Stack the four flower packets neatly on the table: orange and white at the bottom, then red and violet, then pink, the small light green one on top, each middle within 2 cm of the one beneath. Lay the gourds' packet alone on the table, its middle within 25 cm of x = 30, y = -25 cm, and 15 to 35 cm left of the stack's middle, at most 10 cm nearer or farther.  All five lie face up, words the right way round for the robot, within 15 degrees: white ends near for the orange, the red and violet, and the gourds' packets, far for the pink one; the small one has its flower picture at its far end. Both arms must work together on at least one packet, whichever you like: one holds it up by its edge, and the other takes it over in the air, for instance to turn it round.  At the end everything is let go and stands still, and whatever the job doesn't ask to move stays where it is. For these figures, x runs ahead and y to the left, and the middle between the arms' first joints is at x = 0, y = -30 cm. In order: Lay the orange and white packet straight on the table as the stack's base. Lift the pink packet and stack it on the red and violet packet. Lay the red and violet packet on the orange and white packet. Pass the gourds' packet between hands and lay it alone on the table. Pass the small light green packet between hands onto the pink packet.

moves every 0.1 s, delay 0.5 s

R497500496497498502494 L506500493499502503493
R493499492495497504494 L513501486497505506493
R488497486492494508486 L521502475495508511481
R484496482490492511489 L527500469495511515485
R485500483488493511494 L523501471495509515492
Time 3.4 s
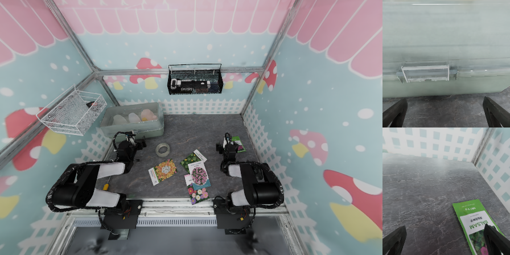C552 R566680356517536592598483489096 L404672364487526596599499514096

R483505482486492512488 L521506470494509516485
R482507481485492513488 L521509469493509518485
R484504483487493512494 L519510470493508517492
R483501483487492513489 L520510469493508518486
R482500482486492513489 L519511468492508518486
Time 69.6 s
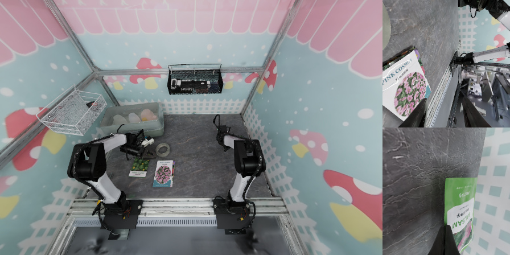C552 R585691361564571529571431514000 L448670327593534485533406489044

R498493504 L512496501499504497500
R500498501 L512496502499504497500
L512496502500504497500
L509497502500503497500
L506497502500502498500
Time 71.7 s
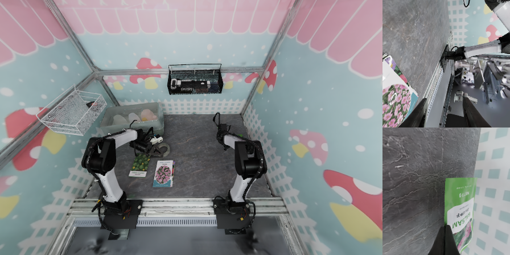C552 R583687363563571533571431513000 L459666327592527473525404490044

R465488497505472499500
R465490497505472499500
R464492495505472499500
R464492494505471499500
R462492494505471499500
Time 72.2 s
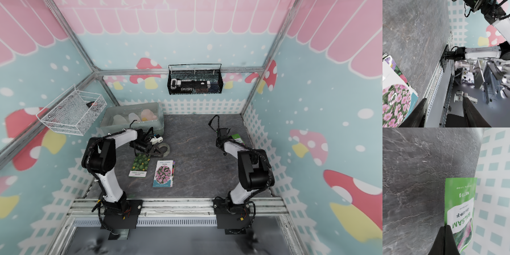C552 R575683357553569549566430527000 L459666327592527473525404490044

R462492493505471499500
R460493492505471499500
R460494491505471499500
R460494489505471499500
R460494488505471499500
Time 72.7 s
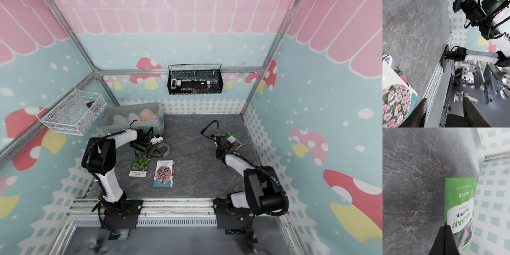C552 R563679352534565568554428543000 L459666327592527473525404490044

R459495487505470499500
R458496486505470499500
R458497485504470499500
R457497484504470500500
R457496483505470500500
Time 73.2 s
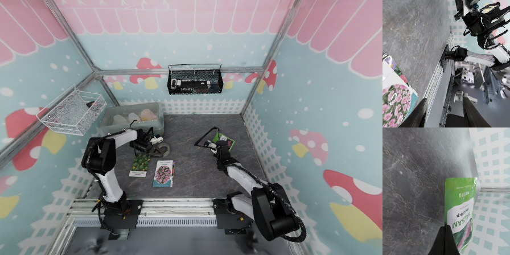C552 R551676347509560579537424554000 L459666327592527473525404490044

R457497481505470500500
R457498479505469499500
R457498478505469499500
R457498477505469499500
R457499476505470500500
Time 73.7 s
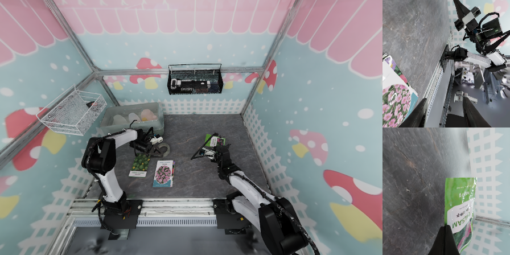C552 R538674342482556581517421558000 L459666327592527473525404490044

R457499475505470500500
R457499474505470500500
R457499473505470500500
R458501472505470500500
R458503471504470500500
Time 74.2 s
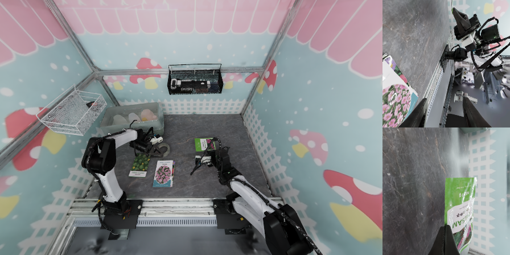C552 R524673335455552573496417556000 L459666327592527473525404490044

R459503471504470500500
R459503470505470500500
R461500472505471500500
R469497480505478501500
R473495484505481502500
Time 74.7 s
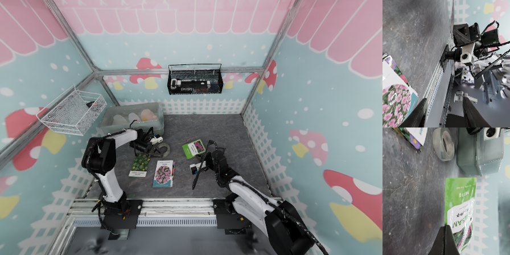C552 R509672326433548556478414547000 L459666327592527473525404490044

R476494487505483502500
R477496486504484502500
R479496488504486502500
R482497490503488502500
R484497492502489502500
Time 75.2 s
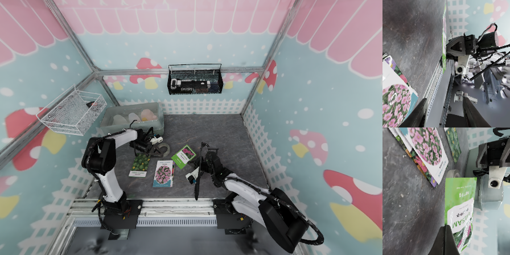C552 R497674318420548536464414535000 L459666327592527473525404490044

R486497493502490502500
R486497492502491502500
R486498491501491501500
R487499492501491501500
R489498495501493501500
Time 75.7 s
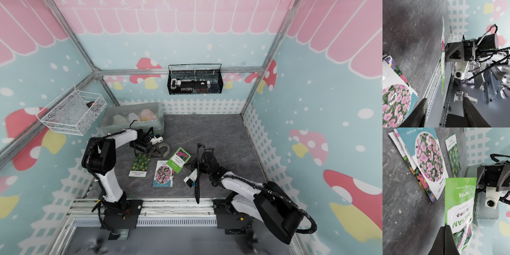C552 R492675314416547526460413527000 L459666327592527473525404490044

R492499496500495501500
R494498497500496501500
R494498498500496501500
R494498498500496501500
R495498498499496501500
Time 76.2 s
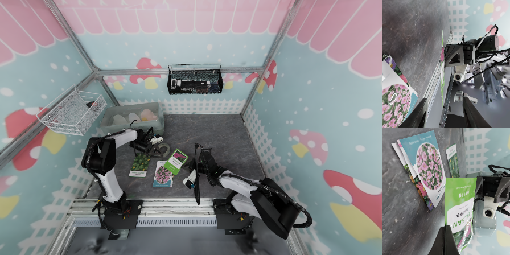C552 R489675312414546521458412523000 L459666327592527473525404490044

R496499498499497501500
R497500498
R499501499
hold
hold
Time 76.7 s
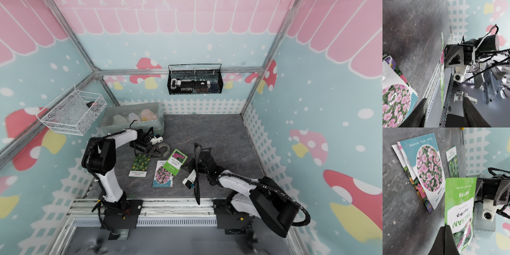C552 R488674312413546519458412522000 L459666327592527473525404490044

hold
hold
L510506497
L518511494
L522513492
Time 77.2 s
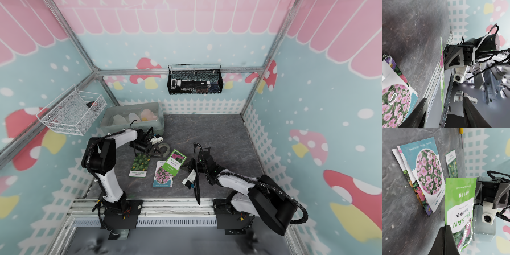C552 R487674311412545517458412521000 L459666327592527473525404490044

L517507496
L514499501503497498500
L512495502504497497500
L512495499503498497500
L512495499503498497500
L510495499503498497500
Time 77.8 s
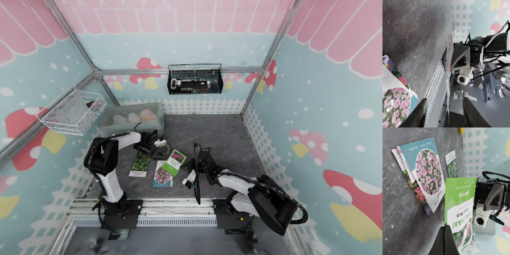C552 R487674311412545517458412521000 L464671324591528469527404492044

L509494500503498497500
L509494500503498496500
L509494500503499496500
L506493499503499497460
L504491501503499497460
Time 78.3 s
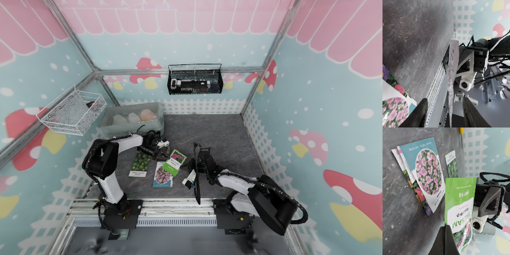C552 R487674311412545517458412521000 L468673323591529470528404492044

L501491501503499497476
L499494500504499498500
L499494500504499498500
L499494500503499498500
L499494501503499498497
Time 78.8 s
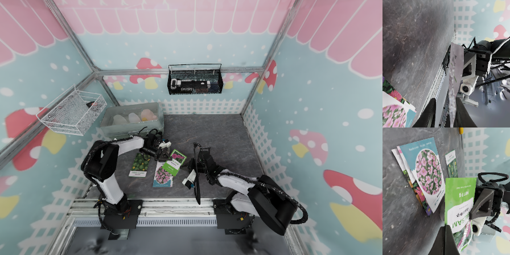C552 R487675311413546517458412522000 L472673323591528471527404493004

L500495501502500498497
L500496500
L500496500
L500496500
L501497500
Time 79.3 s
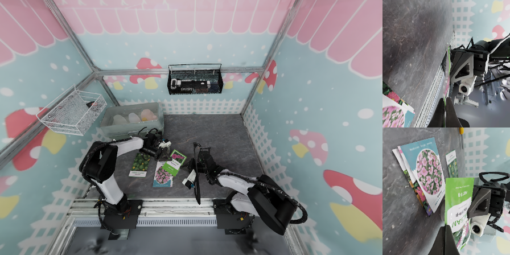C552 R487674311412545517458412521000 L472673323592528472527404492003

L501497500
L501497500
L500497500
L500497500
L501497500
L501498500
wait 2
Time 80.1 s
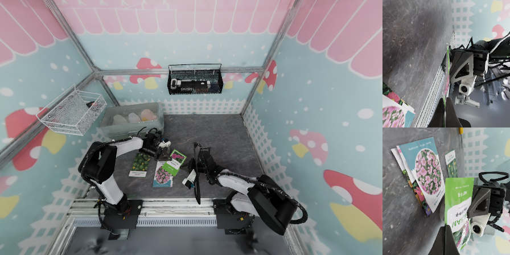C552 R487674311412545517459411521000 L472673323592528472526404490003

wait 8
R501501499500501500530
R502500499500500500530
R510497497500500500520
R517492495 L499506500501500503498
R526488491 L493508496501496505498
R531488486500496500500 L486510492501493506498
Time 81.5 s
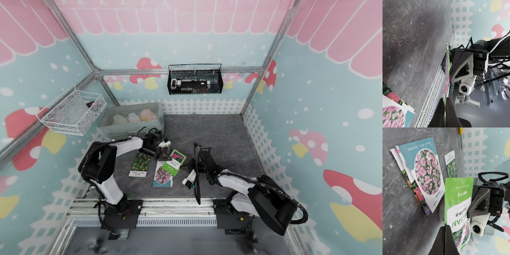C552 R487674311412545517459411521009 L472672323592527472525404490003

R522495483499494499500 L476515486502486509498
R511502483498493499500 L468521486502481511498
R502506485497492499500 L465528488503477512498
R499503488499493500500 L466530493503475512498
R498500490500494501500 L469532497503475511498
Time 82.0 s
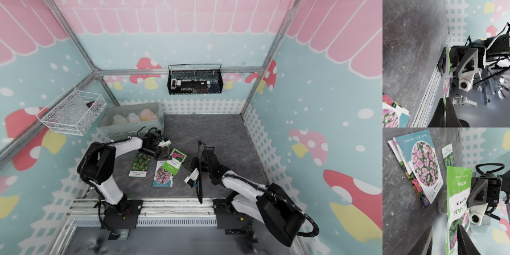C552 R494668313413544523461411522029 L471669321594524474522403492003

R497498492501494501500 L472531500503476510498
R497496494502495502500 L477528504503480508498
R497495494503495502500 L483528507502484507498
R497494495503495503500 L487527509502488507498
R497495496503496502500 L489527508502490507498
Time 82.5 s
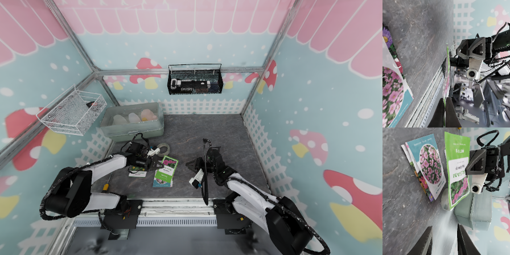C552 R497669311414547520458413525029 L458674310595530497530405499003

R498496497502497502500 L490524508503491506498
R498496499502498502500 L491522507503492506498
R499497500 L493521507502494506498
L494521508502495506498
L494523508501495506498
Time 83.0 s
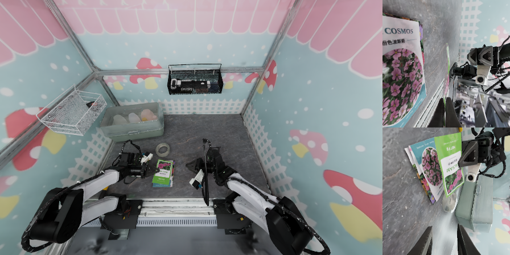C552 R497669310414547518458413524029 L452680308594532511532405503003

L494523506501495506498
L495519506501495506498
R501502500 L495516506502495506498
R501502500 L495515506501496506498
R500502500 L495515505501496506498
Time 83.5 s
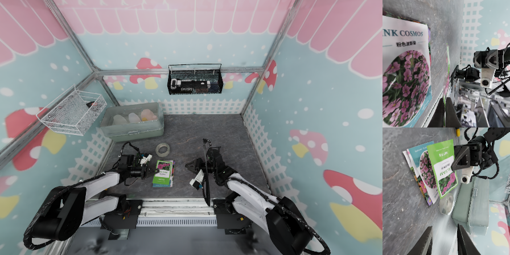C552 R497668309412544517459411521029 L451683308594532515532405503003

R500502499 L495515504500496506498
R500502499 L495514504501496506498
R501502500 L495513504500496505498
R501502500 L496509503500497504498
L497505503501498502498
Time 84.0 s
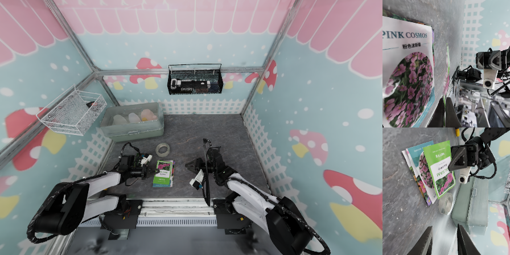C552 R497668309412544517459411521029 L451685309593532516532405503003

L499502501
hold
hold
hold
hold
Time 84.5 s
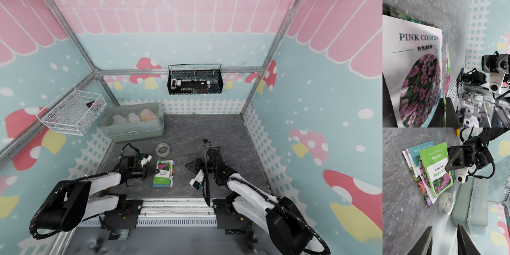C552 R497668309412544517459411521029 L450688310591537519537407504003

L502498499499500505523
L504497499499500510523
L502501500499500514517
L499504502499500516500
L495511502497499518500
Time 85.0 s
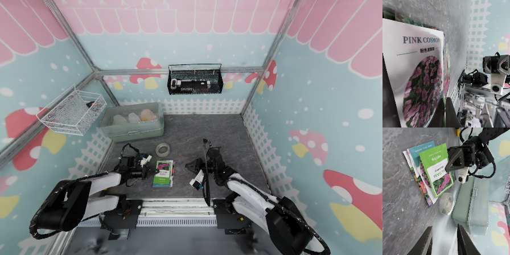C552 R497668309412545517459411521029 L450688310591537520537407503003

L494514500498499519500
L488508500500500514500
L482502501501500509500
L476490501501500505500
L474480500501502503500
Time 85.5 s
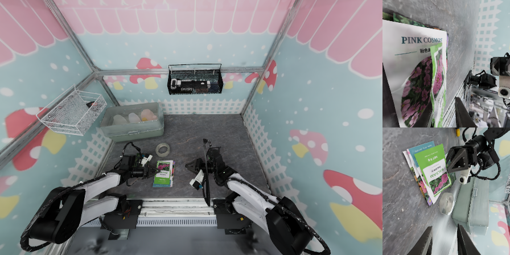C552 R497668309412545517459411521029 L450689310586548519548412503025

L476473495501504501500
L480470489501505499500
L480467481499506498500
L480463479498506497500
L481462480498506497500
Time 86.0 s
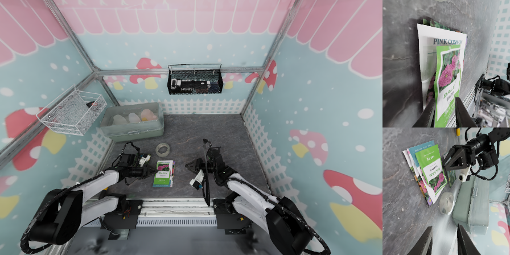C552 R497668309412545517459411521029 L444691311578559521559420507025

L484464479498507496500
L494475479497507495500
L502483482497506495500
L507489485498506496500
L507490490498504496500
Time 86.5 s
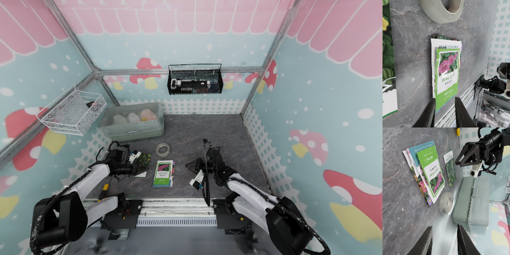C552 R497668309412545517459411521029 L430679313575562525563422505025

L506490494499502497500
L505491496499502497500
L504492497499501497500
L503493498
L503496498
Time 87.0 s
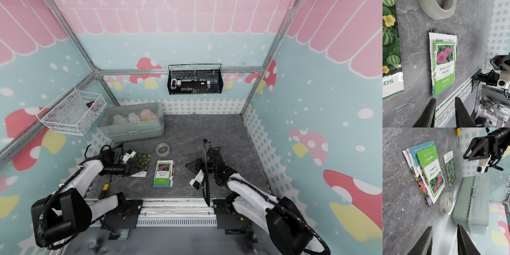C552 R497668309412545517459411521029 L428675309577561521562421503025

L502498499
hold
hold
hold
hold
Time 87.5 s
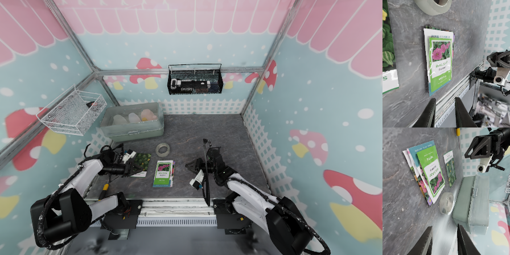C552 R497668309412545517459411521029 L428674308578560519560420504025

hold
hold
hold
hold
hold
hold
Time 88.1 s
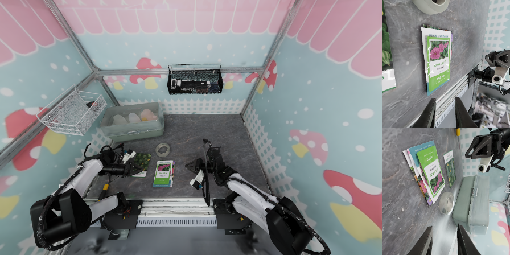C552 R497668309412545517459411521029 L429673308579559519559420503025

hold
hold
hold
hold
hold
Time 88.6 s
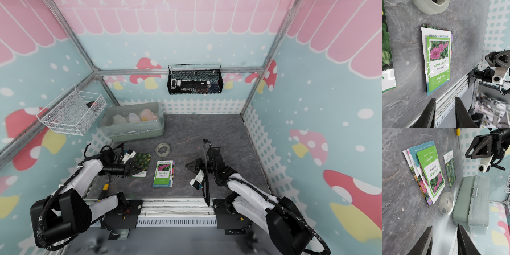C552 R497668309412545517459411521029 L429673308579559519559420504025

hold
hold
hold
hold
hold
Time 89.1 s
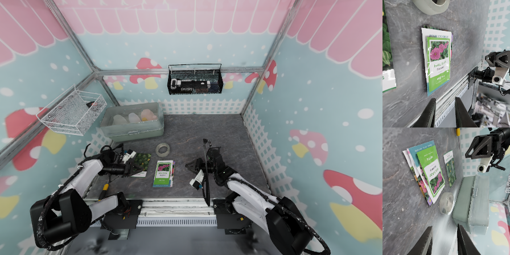C552 R497668309412545517459411521029 L429673308579559519559420504025

done
